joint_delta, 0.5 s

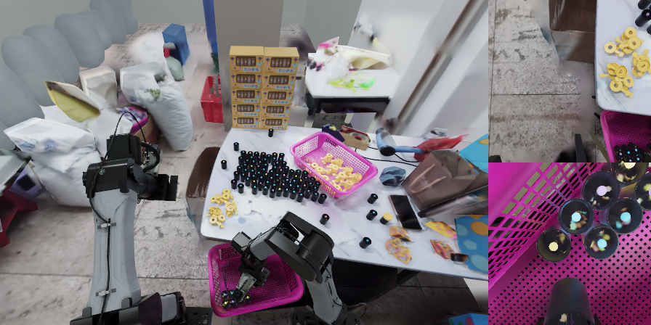R joints 50 117 46 -22 -12 -97, 144 0 -92, -19 10 -98, 55 84 -2, 27. L joints 14 76 99 -83 7 12, 276 276 318, 50 1 -87, 0 -100 0, 92. Camera -96 19 846, 68 2 -74, 3 -100 0

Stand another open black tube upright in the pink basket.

R505558499559503503489
